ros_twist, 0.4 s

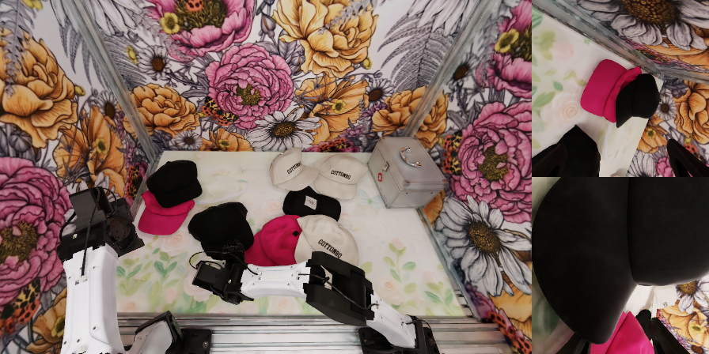R 257 151 42, 84 2 -55, 54 11 83, 52. L 262 441 211, 57 29 -77, 68 35 64, 93. Camera -61 58 795, 64 -1 -76, -1 -100 0

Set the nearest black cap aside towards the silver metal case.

right_twist: {linear: {x: -0.001, y: 0.000, z: 0.000}, angular: {x: -0.01, y: 0.00, z: -0.01}}
right_gripper: {position: 0.019}
left_twist: {linear: {x: 0.000, y: 0.000, z: 0.000}, angular: {x: 0.00, y: 0.00, z: 0.00}}
left_gripper: {position: 0.093}
